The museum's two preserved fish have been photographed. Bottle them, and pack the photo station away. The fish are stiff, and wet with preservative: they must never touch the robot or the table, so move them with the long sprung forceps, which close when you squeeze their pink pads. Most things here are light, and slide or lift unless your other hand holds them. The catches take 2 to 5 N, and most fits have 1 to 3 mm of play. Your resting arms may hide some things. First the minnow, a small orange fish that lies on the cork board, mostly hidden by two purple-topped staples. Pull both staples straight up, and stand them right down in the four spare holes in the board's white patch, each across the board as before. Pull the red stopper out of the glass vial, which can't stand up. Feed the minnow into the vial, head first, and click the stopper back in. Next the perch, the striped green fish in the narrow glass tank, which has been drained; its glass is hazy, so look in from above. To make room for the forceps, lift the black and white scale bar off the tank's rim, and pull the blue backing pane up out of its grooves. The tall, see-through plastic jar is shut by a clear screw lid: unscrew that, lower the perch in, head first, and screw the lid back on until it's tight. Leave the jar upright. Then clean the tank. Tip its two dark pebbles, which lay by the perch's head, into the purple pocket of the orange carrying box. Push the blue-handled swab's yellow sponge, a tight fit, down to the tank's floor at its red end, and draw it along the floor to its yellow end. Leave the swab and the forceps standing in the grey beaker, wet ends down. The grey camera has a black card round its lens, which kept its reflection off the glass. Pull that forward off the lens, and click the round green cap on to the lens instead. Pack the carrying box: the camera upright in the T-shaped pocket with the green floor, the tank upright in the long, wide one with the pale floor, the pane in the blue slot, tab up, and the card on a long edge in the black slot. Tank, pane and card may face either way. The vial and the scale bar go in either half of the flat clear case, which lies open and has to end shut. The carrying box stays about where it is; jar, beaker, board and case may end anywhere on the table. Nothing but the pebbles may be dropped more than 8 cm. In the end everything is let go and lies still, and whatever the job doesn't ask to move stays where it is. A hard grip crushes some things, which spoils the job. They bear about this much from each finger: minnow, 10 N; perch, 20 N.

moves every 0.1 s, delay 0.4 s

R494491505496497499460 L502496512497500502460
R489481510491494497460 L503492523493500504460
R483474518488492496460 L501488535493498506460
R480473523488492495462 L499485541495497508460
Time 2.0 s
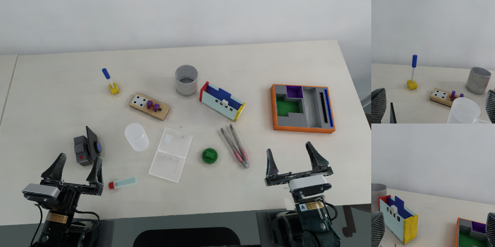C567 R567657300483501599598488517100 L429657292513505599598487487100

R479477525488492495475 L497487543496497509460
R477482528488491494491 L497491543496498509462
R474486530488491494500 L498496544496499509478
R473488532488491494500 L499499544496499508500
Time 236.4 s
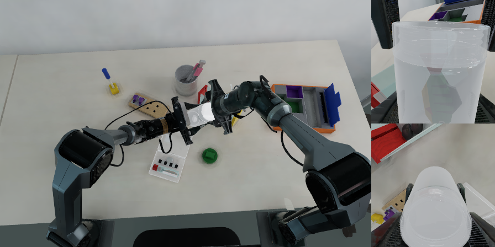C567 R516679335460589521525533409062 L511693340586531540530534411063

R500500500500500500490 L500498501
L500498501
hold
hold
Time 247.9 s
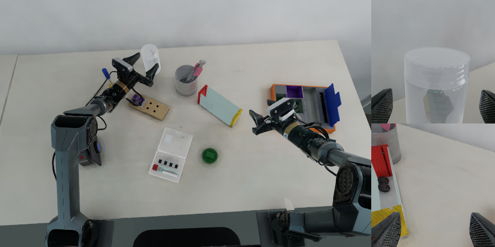C567 R559686344453547575584496555068 L460695400558500582582499442087

R485508498500492504500
R486507498500493504500
R487506498500493504500
R487506497500494504500
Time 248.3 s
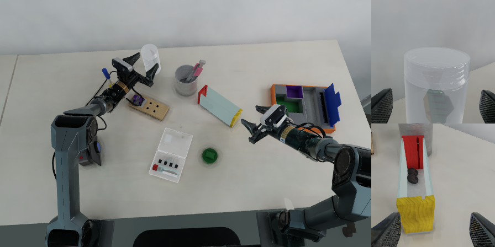C567 R552691340439545565572497569068 L460695400558500582582499442087

R487506497500494504500
R486506497500494504500
R489504498500495503500
R491502498499497503500
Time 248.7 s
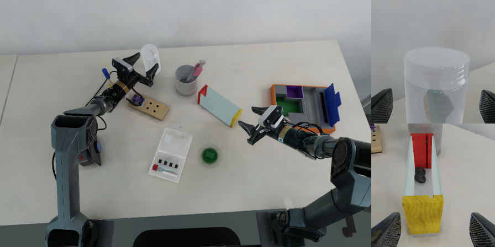C567 R550694340435544562568498573068 L460695400558500582582499442087

R493501498499498503500
R494501498499498503500
R494501498499498503500
R494501498499498503500
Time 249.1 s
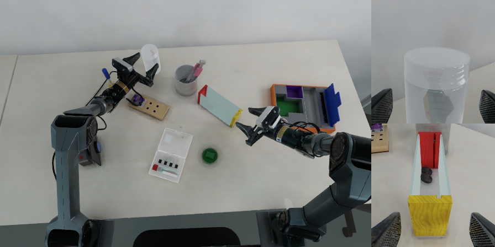C567 R548695340432543559565499576068 L460695400558500582582499442087

R495500498
R497500499
hold
hold
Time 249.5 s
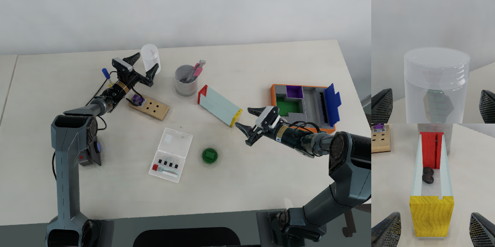C567 R547696340431543558564499577068 L460695400558500582582499442087

hold
hold
R496504504
R492507508501501500500
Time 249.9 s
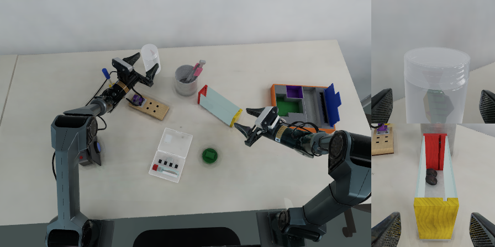C567 R546696339430542557563501577068 L460695400558500582582499442087

R492507509
R494506510
R496505509
R496505508
R498503506
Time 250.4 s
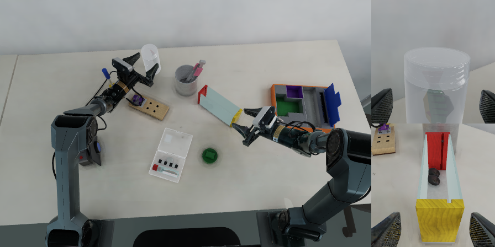C567 R544697340429542556563502578068 L460695400558500582582499442087

R499503505
R498503505
R497504506
R497504506
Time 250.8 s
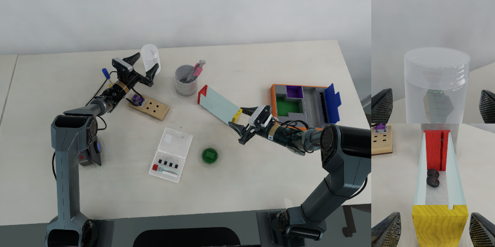C567 R542699342429542557563502578068 L460695400558500582582499442087

R499502505
R501501504
R501500503
R501499502
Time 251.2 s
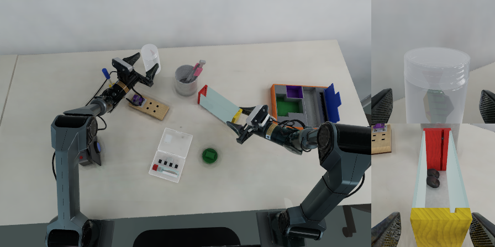C567 R540701343429542557563502578068 L460695400558500582582499442087

R501499502501501500460
R502499502501501500460
R501499502501501500460
R501500501500500500460
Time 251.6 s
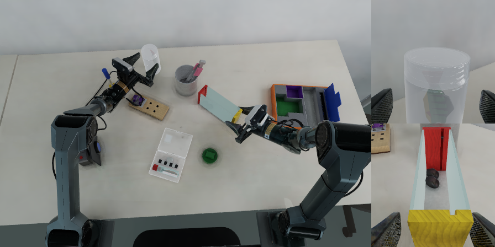C567 R540701344429542557563502577068 L460695400558500582582499442087

R501500501500500500460
R501500501500500500460
hold
hold
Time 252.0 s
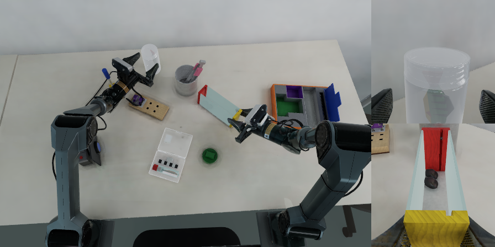C567 R540701344430542557564501577044 L460695400558500582582499442087

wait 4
R501489500500501500490 L500501497496497501500
R502479500 L501502494492494501500
R513474509499509499490 L498502487487490502460
R522470518499516500490 L498502481483488502460
R519475517501515501490 L498503485486491502471
R522477519501517503490 L496501478487490502490
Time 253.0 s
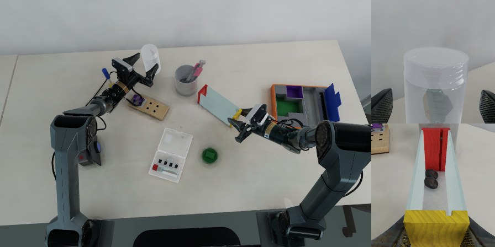C567 R540701344430543557564501577044 L460695399557501582582499443087

R524477521501518503490 L493500470486489502500
R522478519501516503490 L494500471487490502500
R522478519501516504490 L494496469489491503500
R522477519502516504490 L492493466491492503500
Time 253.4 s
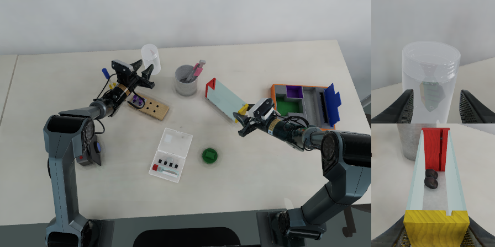C567 R545696348439547564573502568044 L459694393548514586588493452046

R522477519502516504490 L491492462492491503500
R523476519502517505490 L488487464496491503500
R523475518502517505490 L486482467499491503500
R522475517502516506490 L484480469501491503500
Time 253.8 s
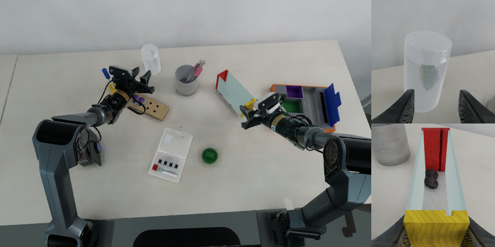C567 R552694352450549571583505555044 L458691383539526588592490462045

R523474517502518507490 L478476478505489503500
R524473518502519508490 L473473487508486504500
R520475515502515507490 L477478495508488503500
R521474514502516508490 L473483503508486502500
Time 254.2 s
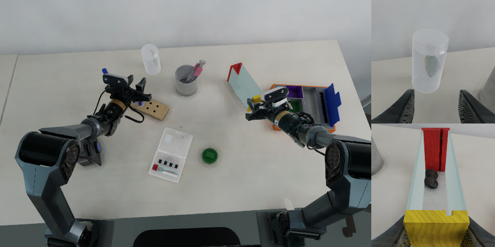C567 R559692357462550578592509539044 L454685371530529591595492471045

R522473514502518509490 L467489508507483502500
R524472514502520510490 L461499512504479502500
R524471514502521512490 L457509514501478501500
R516474511503515509490 L469511511499484500500
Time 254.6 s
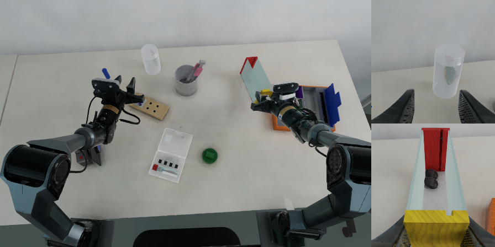C567 R567689361475552582597515520044 L447676366516523596599498484045

R513475510503514510490 L473520510496485499500
R512474509502514510490 L474527510494485498500
R510475508503512509490 L478525508494487498500
R510474509503513511490 L486518505496492498500
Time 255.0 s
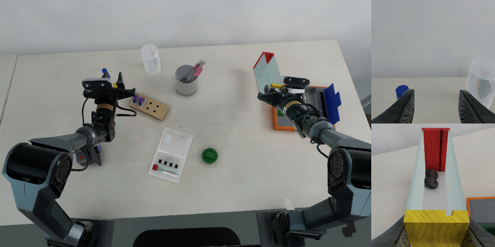C567 R575687364488554584597524498044 L435675368496519598600501504045

R511474509503515512490 L494510503498496499500
R510473509502516515490 L498506502
R509473508502517517490 L500505502
R507473508502517517490 L500504502
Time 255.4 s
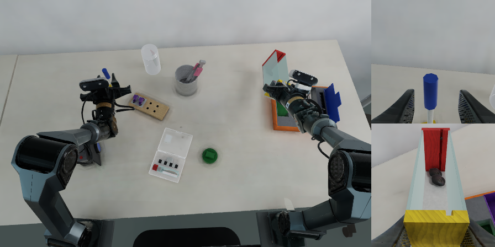C567 R579685365496556583593533482044 L428681370482523596598501518045

R506473507501516517490 L500504502
R505473507501516516490 L500504502
R505473506502516517490 L500503501
R506473506502516516490 L500502500
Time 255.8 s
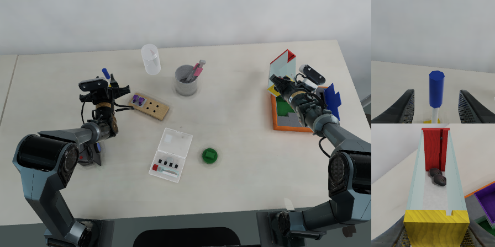C567 R583682367503560580581546463044 L427682370480523595598501520045

R506473506502517517490
R506473505502517516490
R506474505502517515490
R505475504501517516490
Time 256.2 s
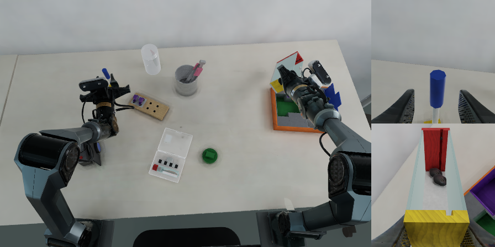C567 R586680368509564576563556445044 L426683371480524595598500521045

R504476504501516516490
R501478504500515516490
R500481503500516518490
R498483502499515518490
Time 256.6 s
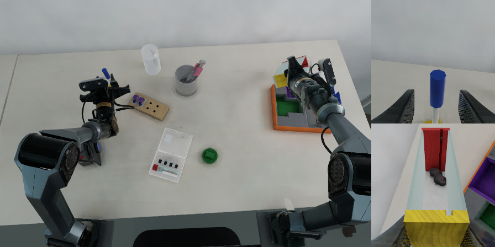C567 R588677369513569571538563432044 L426683371480524595598500521045

R497484502498515519490
R496485502497514519490
R495485502497514519490
R494485502496514519490
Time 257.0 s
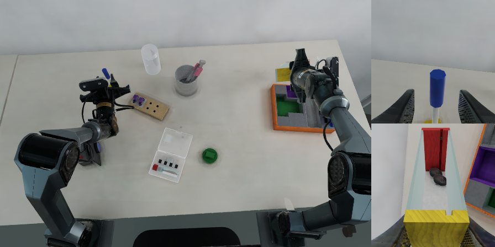C567 R588673369512574566514565425044 L426683371480524595598500521045

R494486502496513520490
R494486501495513520490
R495487500494512520490
R498489499493511520490
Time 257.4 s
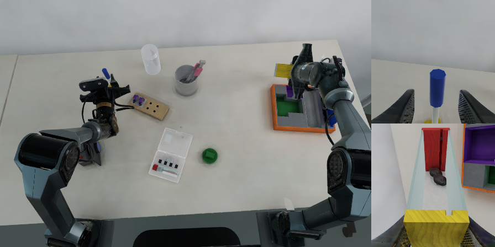C567 R586671369506580559488559420044 L427683371480524595598500521045

R501491498492510519490
R502492498495507513490
R500492499498504507490
R499492500500501503490
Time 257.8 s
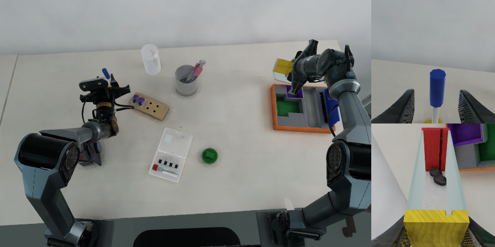C567 R585670370497586551465547419044 L427683371480524595598500521045

R498491500
R498491500
R499491500
R499491500
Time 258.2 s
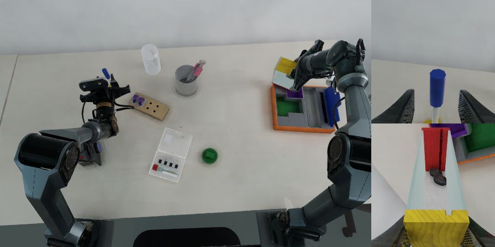C567 R585670369490589545454536419044 L427683371480524595598500521045

R500493500
R500494500
R500495500
R500496500
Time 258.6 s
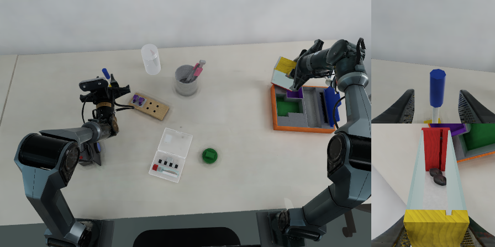C567 R585669369489589545453535419044 L427683371480524595598500521045

R500498500
hold
hold
hold
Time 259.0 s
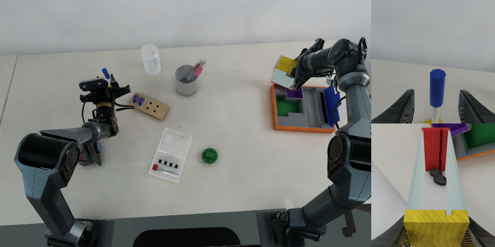C567 R585668369489588545453535419044 L427683371480524595598500521045

R503501499503503503490
R507502498505505507490
R513501496508507513490
R518500496510508516490
R519499495511509517490
R518498494512509517490
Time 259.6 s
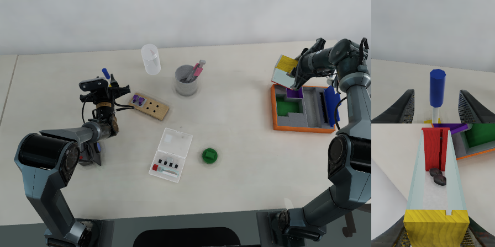C567 R585667369487588547451536420044 L427683371480524595598500521045

R514499494511508515490
R511500495510506513490
R509502495509505512490
R509502494508505512490
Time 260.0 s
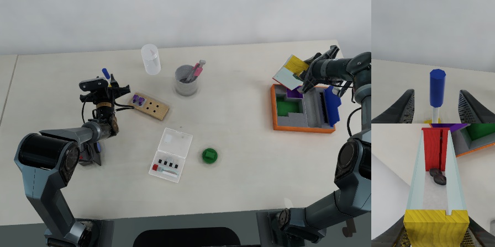C567 R591667367477580556438533429044 L427683371480524595598500521045

R508503493508505512490
R508504493508505511490
R503503495505503508490
R502503495505502508490
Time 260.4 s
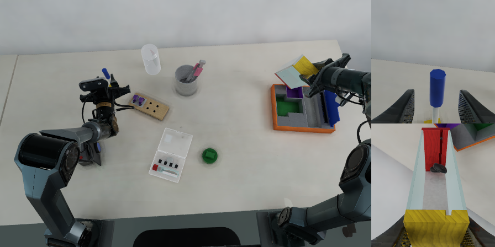C567 R595667365471569566428530437044 L427683371480524595598500521045

R501503495505502508490
R501504494506502509490
R499504493506501509490
R498504493506501509490
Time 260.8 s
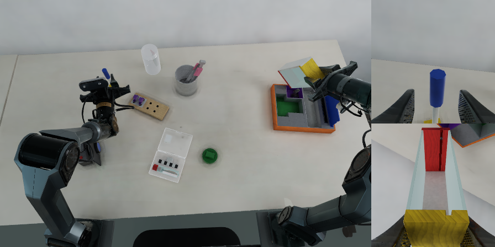C567 R599667363469561573422527444044 L427683371480524595598500521045

R496503494505500509490
R495502496503499507490
R493501497502498506490
R491502498501498505490
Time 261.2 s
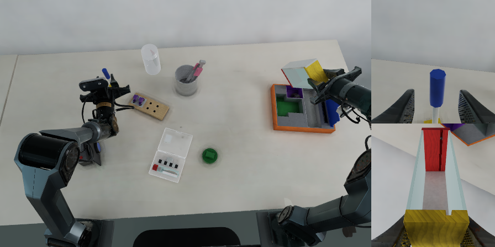C567 R602668362469554578418526449044 L427683371480524595598500521045

R491503498500498505490
R491503498500498504490
R491503499500497504490
R492502499500498504490
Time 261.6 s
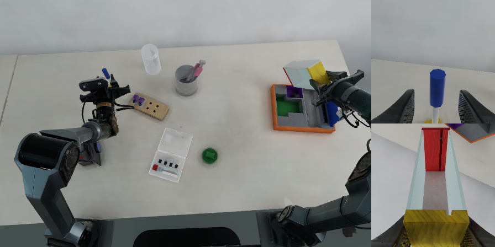C567 R603668361469551580416525452044 L427683371480524595598500521045

R494502500500498503490
R497503500
R499503500
R500502500
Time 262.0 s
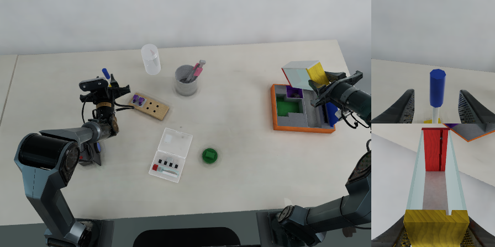C567 R602668361467550580416524451044 L427683371480524595598500521045

hold
hold
hold
L500503507500501500500
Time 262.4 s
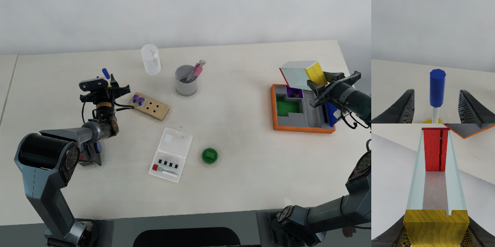C567 R601669361465549580416522450044 L427683371480524595598500521045

L499506513
L500506514500502500500
L500505514
L501504512
L501503512
L501501509
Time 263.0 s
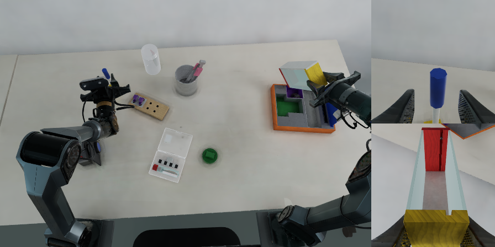C567 R601669361465549580416522450044 L426685373480525595598501521045

L501501508
L501501508
L501502509
L500502509
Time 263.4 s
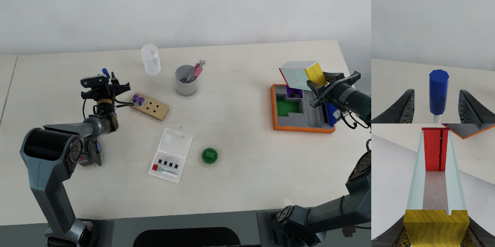C567 R601669361465549580416522450044 L425687376480525595598501520045

L501500507
L501499505
L502498503
L502498503
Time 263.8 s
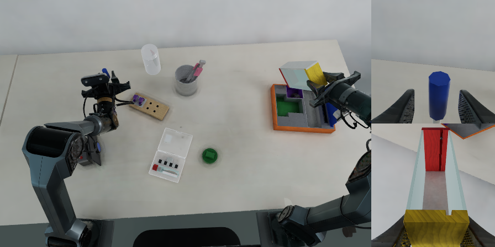C567 R601669361465549580416522450044 L425688378481525595598501520045

L502498503501501500460
L502498503500501500460
L501498502500501500470
L501499501500500500484
